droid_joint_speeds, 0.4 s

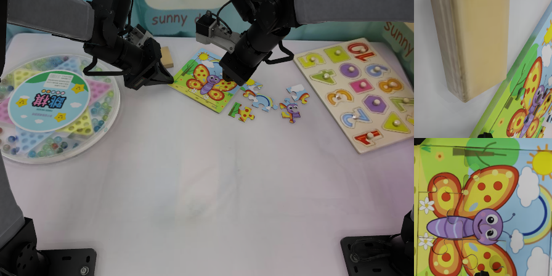R joints 32 118 85 -36 -8 -23, 384 -37 42, 22 32 -92, 83 -56 1, 0. L joints -15 119 73 -19 38 -35, 403 96 17, 14 -66 -73, 14 -72 68, 0. Camera -61 44 533, 50 -5 -86, -5 -100 3

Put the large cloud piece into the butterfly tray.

[-0.02, -0.03, 0.01, -0.13, -0.02, -0.04, 1.00, 0.00, 0.00, 0.00, 0.00, 0.00, 0.00, 1.00]
